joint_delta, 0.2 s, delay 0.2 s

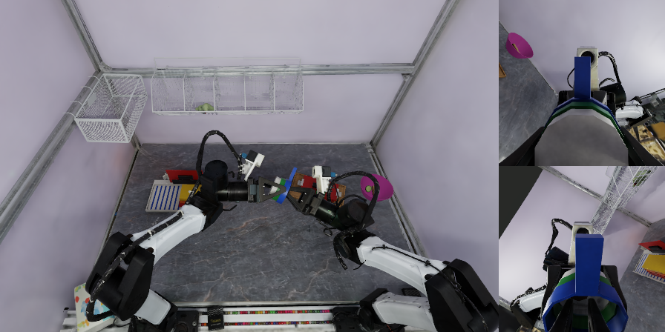R joints 28 72 29 59 -36 73, 276 -54 307, 43 87 24, 50 -1 -87, 14. L joints -31 87 56 29 57 -58, 278 -33 304, 1 -100 -2, -49 -2 87, 70. Camera -118 63 894, 64 -2 -77, -2 -100 1

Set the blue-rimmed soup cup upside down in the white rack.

R361376475247326374574 L607476570134568765489
